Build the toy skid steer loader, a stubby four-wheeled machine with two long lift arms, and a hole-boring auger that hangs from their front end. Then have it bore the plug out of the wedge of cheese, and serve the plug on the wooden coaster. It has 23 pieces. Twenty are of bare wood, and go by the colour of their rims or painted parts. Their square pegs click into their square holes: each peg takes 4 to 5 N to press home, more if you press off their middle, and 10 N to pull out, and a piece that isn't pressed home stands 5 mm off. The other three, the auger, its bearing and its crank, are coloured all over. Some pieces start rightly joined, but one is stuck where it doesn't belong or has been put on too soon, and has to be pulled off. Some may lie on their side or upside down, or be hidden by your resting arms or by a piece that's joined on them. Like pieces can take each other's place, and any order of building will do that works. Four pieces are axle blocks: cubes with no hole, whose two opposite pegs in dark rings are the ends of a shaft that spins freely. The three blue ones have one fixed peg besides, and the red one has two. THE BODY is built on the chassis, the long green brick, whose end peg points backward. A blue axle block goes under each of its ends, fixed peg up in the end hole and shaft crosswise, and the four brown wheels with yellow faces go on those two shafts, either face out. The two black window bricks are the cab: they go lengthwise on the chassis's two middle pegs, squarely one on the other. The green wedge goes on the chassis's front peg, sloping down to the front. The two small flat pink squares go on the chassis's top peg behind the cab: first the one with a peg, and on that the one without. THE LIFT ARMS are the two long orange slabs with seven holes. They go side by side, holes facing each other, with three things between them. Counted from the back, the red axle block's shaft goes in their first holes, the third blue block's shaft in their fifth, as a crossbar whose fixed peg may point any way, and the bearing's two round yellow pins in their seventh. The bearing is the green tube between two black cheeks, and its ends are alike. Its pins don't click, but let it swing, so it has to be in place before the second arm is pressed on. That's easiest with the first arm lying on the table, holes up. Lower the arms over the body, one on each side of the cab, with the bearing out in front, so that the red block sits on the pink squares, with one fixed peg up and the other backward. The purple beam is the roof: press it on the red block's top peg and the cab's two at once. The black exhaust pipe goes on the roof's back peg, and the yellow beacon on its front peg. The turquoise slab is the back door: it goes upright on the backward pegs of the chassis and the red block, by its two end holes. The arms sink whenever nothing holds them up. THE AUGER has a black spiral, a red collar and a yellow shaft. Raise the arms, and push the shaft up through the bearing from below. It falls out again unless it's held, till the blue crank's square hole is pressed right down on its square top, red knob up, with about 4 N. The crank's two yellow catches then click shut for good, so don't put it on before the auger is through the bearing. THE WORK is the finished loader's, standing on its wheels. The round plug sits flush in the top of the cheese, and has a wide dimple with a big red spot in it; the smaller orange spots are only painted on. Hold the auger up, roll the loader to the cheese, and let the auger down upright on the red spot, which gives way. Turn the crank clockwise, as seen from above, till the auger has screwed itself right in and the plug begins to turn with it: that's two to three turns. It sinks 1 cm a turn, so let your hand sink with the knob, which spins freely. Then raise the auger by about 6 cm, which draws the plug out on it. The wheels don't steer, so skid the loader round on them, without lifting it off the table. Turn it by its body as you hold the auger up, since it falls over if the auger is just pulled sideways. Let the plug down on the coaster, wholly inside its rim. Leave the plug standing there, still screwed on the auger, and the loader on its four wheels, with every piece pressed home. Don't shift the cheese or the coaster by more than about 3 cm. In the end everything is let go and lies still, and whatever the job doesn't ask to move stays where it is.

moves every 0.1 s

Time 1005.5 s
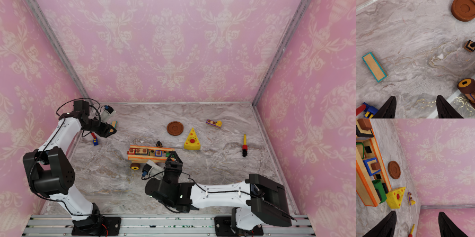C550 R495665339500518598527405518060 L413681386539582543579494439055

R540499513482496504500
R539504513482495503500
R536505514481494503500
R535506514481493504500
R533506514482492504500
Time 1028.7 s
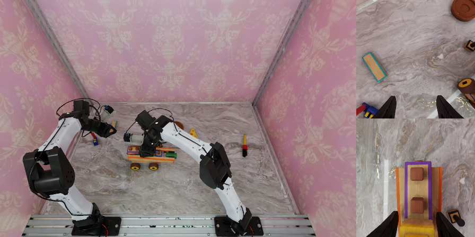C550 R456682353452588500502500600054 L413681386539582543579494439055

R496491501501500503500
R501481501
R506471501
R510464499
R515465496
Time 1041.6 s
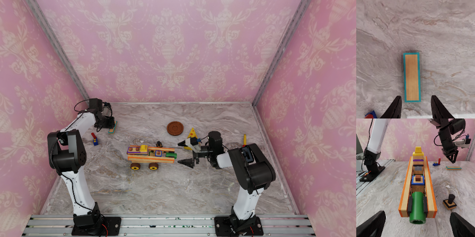C550 R499686353401511501501500600092 L398702410502588547600501495041

L494518511504498498500
L494519510504499498500
L494518508503499498500
L495516507503499499500
L495513508503499499500
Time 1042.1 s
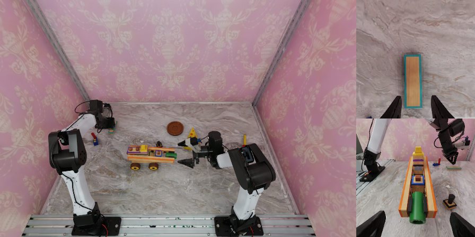C550 R499686353401511501501500600092 L397704411502587549600500496041

L496512507
L496511507
L496511506
L496511505
L497507503
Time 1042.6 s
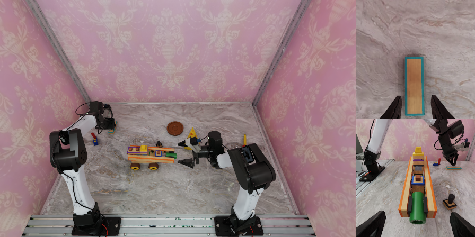C550 R499686353401511501501500600092 L396707412502587550600500497041

L498502502
L500498502
L501498501
hold
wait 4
R492506500 L501508503
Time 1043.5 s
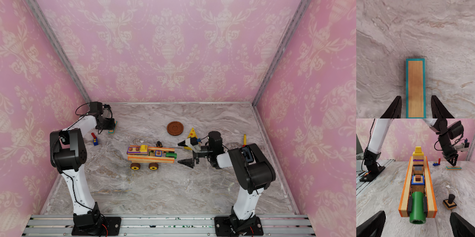C550 R499686353401511501501500600092 L396708413502586551600500497041

R485510500 L501516505
R485510501 L500517506
R484507501 L500517505
R487503503503501502500 L500512504
R487502504503501502500 L500508505
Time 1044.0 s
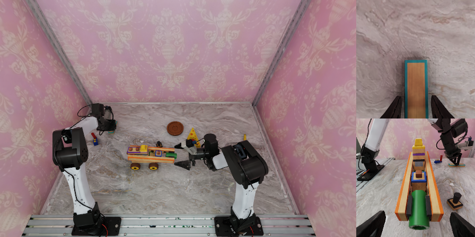C550 R494692352401512500500502600092 L396712414502586550600499497041

R488502503502501502500 L500507505
R490499503503501502500 L500508504
R490497504503501502500 L500506502
R490498504503501502500 L499504502
R489499504503500501500 L499502502
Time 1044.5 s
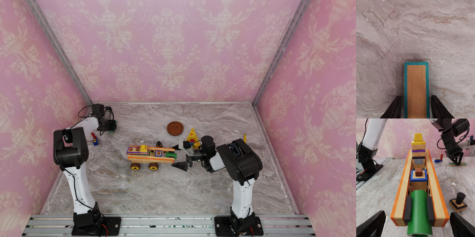C550 R491694352401511500501503600092 L396714415502586551600499497041

R491498504503500501500 L500502502
R493495504503500502500 L500502502
R496495504503501502500 L500502501
R496495504503500502500 L499502501
R496495503503500501500
